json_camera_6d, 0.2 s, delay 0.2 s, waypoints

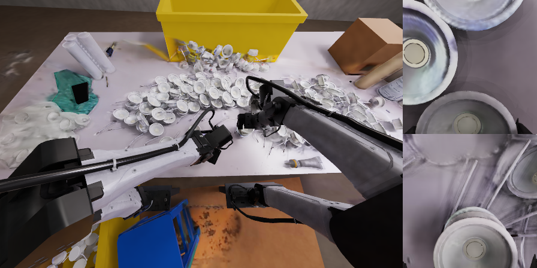R 220 -43 531, -1 9 100, 100 1 1, 91. L 26 83 535, 13 18 98, 88 43 -19, 70. Camera 557, 1 -41 -91
{"right": {"position": [0.220, -0.043, 0.531], "rotation": [0.013, -0.996, 0.091, 1.000, 0.014, 0.011], "gripper": 0.091}, "left": {"position": [0.026, 0.083, 0.535], "rotation": [0.451, -0.886, 0.105, 0.883, 0.427, -0.193], "gripper": 0.070}}

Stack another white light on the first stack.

{"right": {"position": [0.114, -0.015, 0.497], "rotation": [0.438, -0.898, 0.045, 0.899, 0.437, -0.034], "gripper": 0.092}, "left": {"position": [-0.053, 0.041, 0.464], "rotation": [0.452, -0.886, 0.103, 0.884, 0.429, -0.188], "gripper": 0.063}}
